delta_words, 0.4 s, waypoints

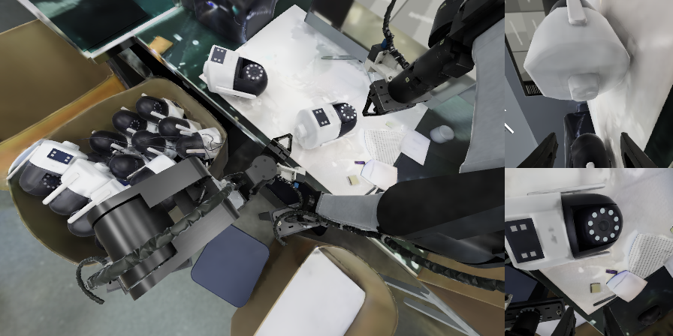R 337 340 251, 12 99 13, 96 -15 25, 26. L 158 484 221, 61 18 77, -15 98 -12, 60. Camera 558, 12 96 27, 99 -12 0

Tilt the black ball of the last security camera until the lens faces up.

R right 0 close 1 L down 3 tipaway 0 open 1
